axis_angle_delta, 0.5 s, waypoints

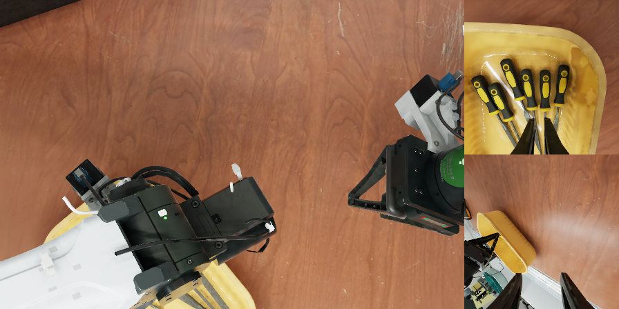R 298 -118 133, -14 55 -82, -1 -83 -55, 42. L 221 109 65, 14 22 -97, 81 -59 -2, 11. Camera 144 0 756, 28 5 -96, 18 -98 0

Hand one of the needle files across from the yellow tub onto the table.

right position: 0.1 0.1 -0.1; rotation: -0.43 -0.61 0.66 0.4; gripper: 4.2
left position: -0.4 -2.3 -1.4; rotation: -0.75 -0.66 0.05 2.6; gripper: 1.0
